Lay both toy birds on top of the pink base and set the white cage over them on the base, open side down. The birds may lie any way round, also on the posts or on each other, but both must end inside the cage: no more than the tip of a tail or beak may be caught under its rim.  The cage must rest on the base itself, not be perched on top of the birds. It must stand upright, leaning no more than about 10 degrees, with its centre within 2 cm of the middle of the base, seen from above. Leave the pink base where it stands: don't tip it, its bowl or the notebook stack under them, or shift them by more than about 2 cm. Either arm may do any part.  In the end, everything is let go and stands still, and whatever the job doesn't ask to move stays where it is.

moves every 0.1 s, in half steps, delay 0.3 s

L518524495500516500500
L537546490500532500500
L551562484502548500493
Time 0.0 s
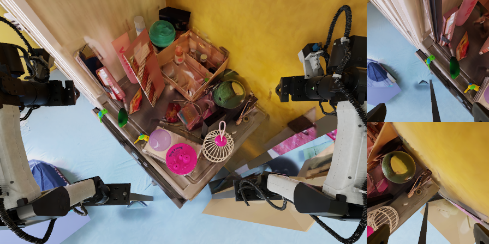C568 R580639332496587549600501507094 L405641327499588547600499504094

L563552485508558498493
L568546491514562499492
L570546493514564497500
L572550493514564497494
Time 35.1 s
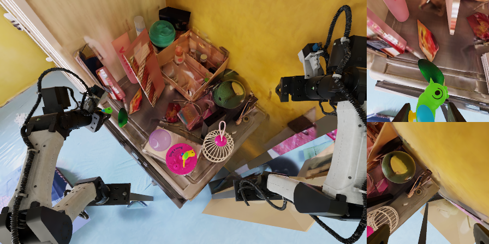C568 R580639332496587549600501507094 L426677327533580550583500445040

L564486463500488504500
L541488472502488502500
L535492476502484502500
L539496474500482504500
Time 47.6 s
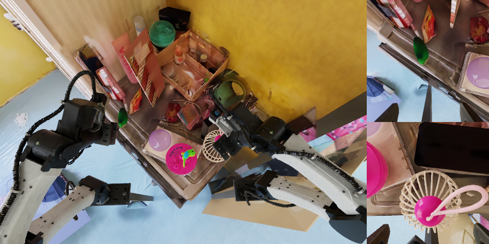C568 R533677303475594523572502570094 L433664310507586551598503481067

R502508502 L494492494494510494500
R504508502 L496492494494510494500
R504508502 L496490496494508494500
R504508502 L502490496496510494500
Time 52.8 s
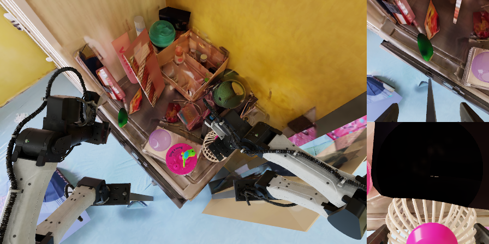C568 R531690305477594524572500569094 L429663310510588547597501477067

hold
hold
hold
hold
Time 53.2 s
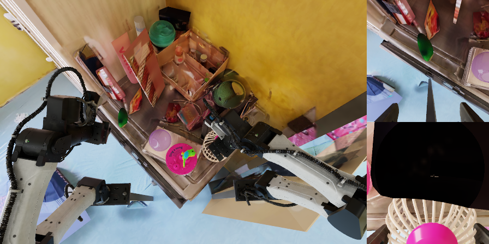C568 R531690305477594524572500569094 L429663310510588547597501477067

hold
R504478496
R508458490
R511422484
R513390481
R513362479
R523354469
R534356460504498504500
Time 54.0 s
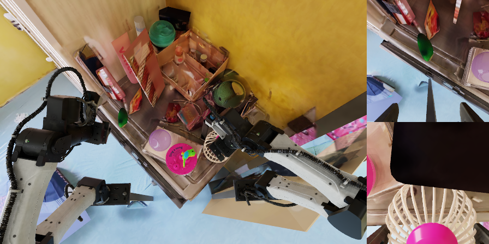C568 R531683305477594524572500569094 L429663310510588547597501477067

R542362454508494506500
R545372446513488513500
R539372444521484517500
R502404446514478511500
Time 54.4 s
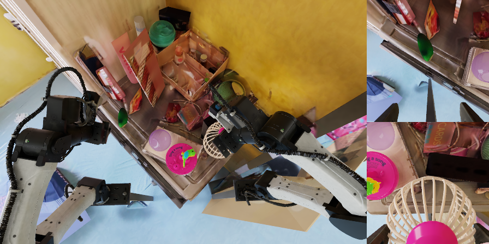C568 R530662303472592528571501570093 L429663310510588547597501477067

R468436452504474498500
R461468468496480492500
R451490482493488488500
R445500485493490488500
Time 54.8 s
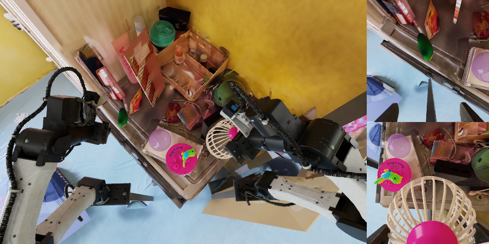C568 R532644296461586533565500576093 L429663310510588547597501477067

R447494484496490494500
R443488485496490496500
R442486489498492496500
R440486491498490496500
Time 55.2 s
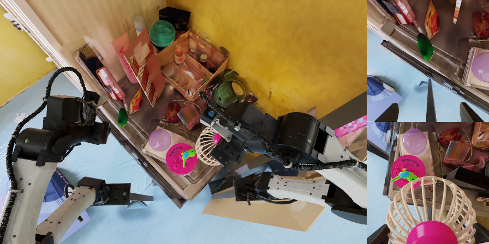C568 R519645292465591523554499584093 L429663310510588547597501477067

R464490492498494498500
R474488495498496500500
R476484493498496500500
R472484493
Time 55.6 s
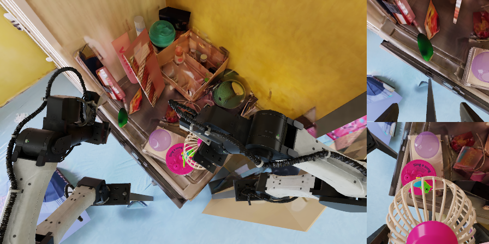C568 R510646290467592520550499587093 L429663310510588547597501477067

R476488491498494498500
R484490493
R486486493498496500500
R488488493498496500500
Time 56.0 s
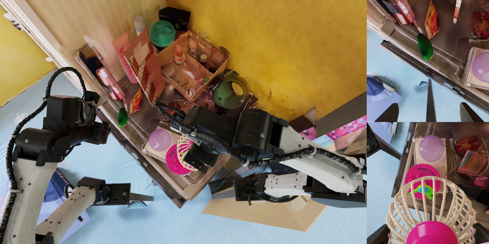C568 R504646289468593518547499588093 L429663310510588547597501477067

R488488491496496498500
R486488491496494498500
R492488492
R500488492
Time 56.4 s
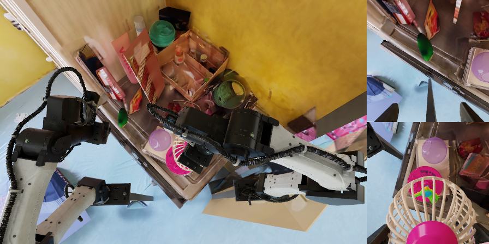C568 R502646289469593517546499589093 L429663310510588547597501477067

R504488490
R504486490
R504486490
R504486492
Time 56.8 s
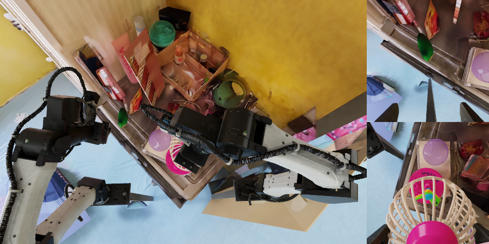C568 R500646289469594517545499589093 L429663310510588547597501477067

R504488492
R504488492
R504488492
R504488492
R504488492
R504490492
R504496494
R502500496
R500500496
hold
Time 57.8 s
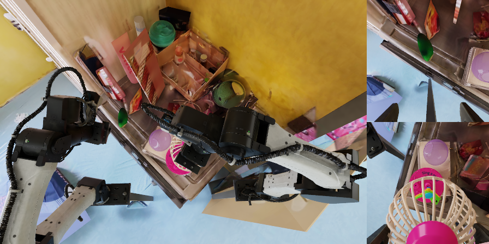C568 R500645289469594517545499589093 L429663310510588547597501477067

hold
hold
hold
hold
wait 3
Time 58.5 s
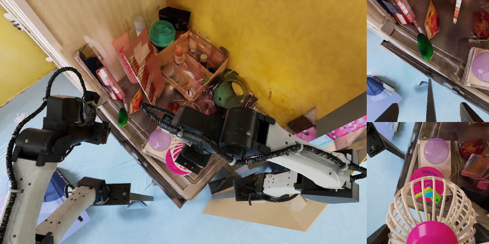C568 R501645289469594516545500589093 L429663310510588547597501477067

hold
R498508498
R496518494498500496500
R496528494
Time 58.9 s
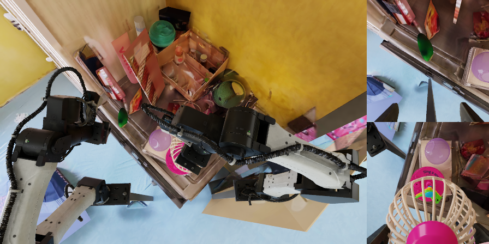C568 R500645288469594516544500590093 L429663310510588547597501477067

R498538496
R498544500
R494536502
R492528502502504508500
R494522502504504510500
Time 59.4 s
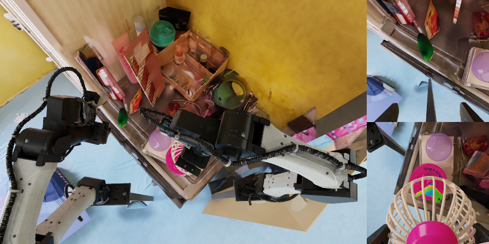C568 R501649287473595514543499590093 L429663310510588547597501477067

R496520502503504512500
R496518502503502512500
R496516502503504512500
R494514502503504512500
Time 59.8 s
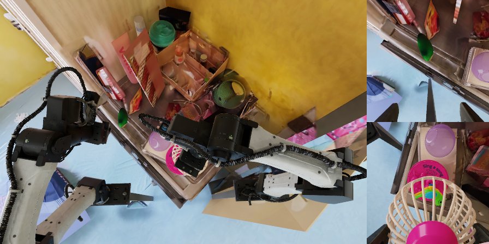C568 R501656287476596513543499590093 L429663310510588547597501477067

R494512502504504510500
R496510502504504510500
R496510502504504510500
R498510502504504510500
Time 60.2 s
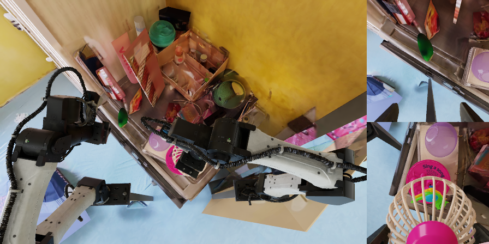C568 R501660287475596513543499590093 L429663310510588547597501477067

R500506502504504510500
R500500502504504510500
R500496502504504510500
R500494502504504508500
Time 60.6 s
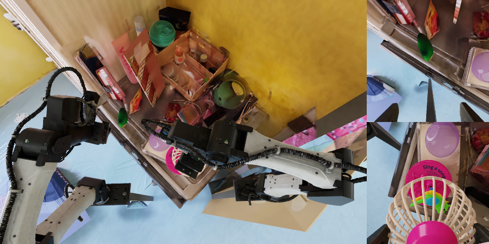C568 R500662287475596513543499590093 L429663310510588547597501477067

R500496502504504508500
R502496502502504508500
R502496502502504508500
R502496502502504508500
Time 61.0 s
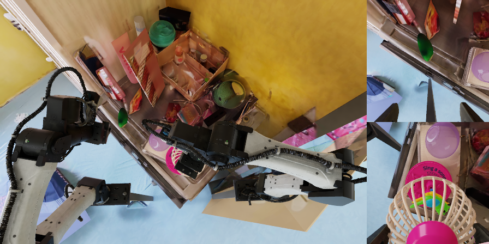C568 R500663287473595514543499590093 L429663310510588547597501477067

R502496502502504508500
R502496500502504508500
R504496500502504506500
R504496500502504506500
R504496500502504506500
R504496500502504506500
R504496500502504506500
R502496502502504506500
R500496502502504506500
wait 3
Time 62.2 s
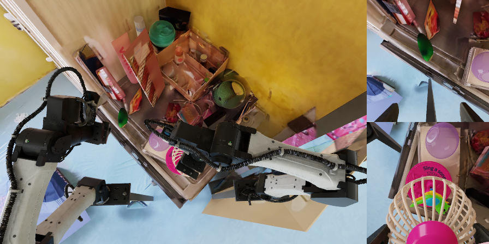C568 R501662287472595514543499590093 L429663310510588547597501477067

hold
hold
hold
hold
